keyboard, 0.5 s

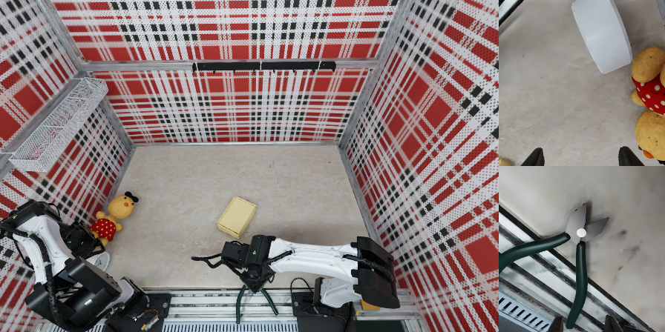R 24 787 178, 1 100 -1, 70 0 71, 32. L -501 713 263, 8 98 16, -80 -3 60, 55. Camera 875, -1 77 64, 100 1 0

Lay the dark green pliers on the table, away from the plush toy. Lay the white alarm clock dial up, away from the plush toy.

L> a28 f9 s14 k2 q9 l1
